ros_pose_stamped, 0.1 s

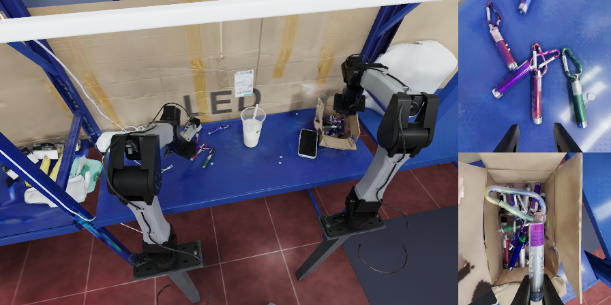R 365 -419 145, 22 -27 -94, -46 -88 15, 12. L 370 196 61, 34 -30 -89, -67 -74 0, 36. Camera -248 159 815, 61 -12 -79, -19 -98 -1
right_pose: {position: {x: 0.3647, y: -0.4190, z: 0.1450}, orientation: {x: 0.958, y: -0.222, z: 0.142, w: 0.110}}
right_gripper: {position: 0.0121}
left_pose: {position: {x: 0.3702, y: 0.1958, z: 0.0608}, orientation: {x: 0.907, y: -0.350, z: 0.218, w: 0.083}}
left_gripper: {position: 0.0361}

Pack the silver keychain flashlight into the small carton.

right_pose: {position: {x: 0.3640, y: -0.4186, z: 0.1132}, orientation: {x: 0.958, y: -0.223, z: 0.146, w: 0.109}}
right_gripper: {position: 0.0000}
left_pose: {position: {x: 0.3689, y: 0.1962, z: 0.0408}, orientation: {x: 0.904, y: -0.357, z: 0.217, w: 0.085}}
left_gripper: {position: 0.0371}
